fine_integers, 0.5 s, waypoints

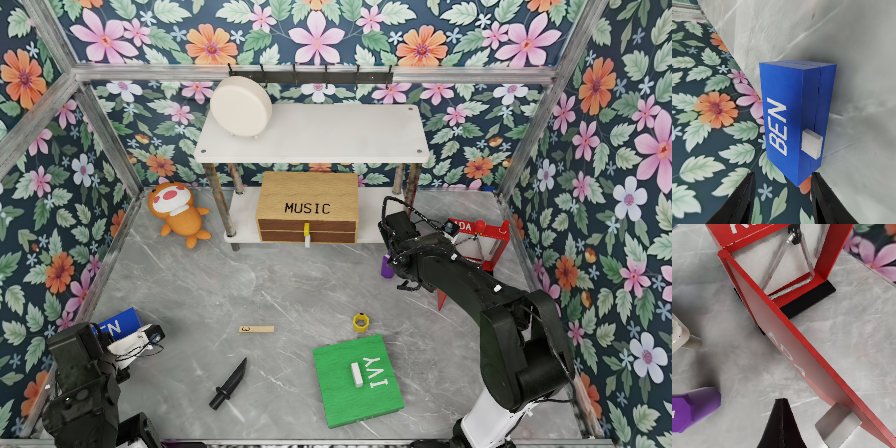R 372 -273 127, 45 -46 -76, -72 -69 0, 0. L 188 424 108, 62 43 -66, -55 -36 -75, 42. Camera -130 -44 883, 64 -1 -76, 0 -100 1
37175,-27330,12715,25035,-10716,9161,0,18814,42352,10792,-20651,11071,-4821,4169

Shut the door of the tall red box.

37175,-27330,12708,25024,-10722,9171,0,17661,43064,8169,-20861,11093,-4902,4208
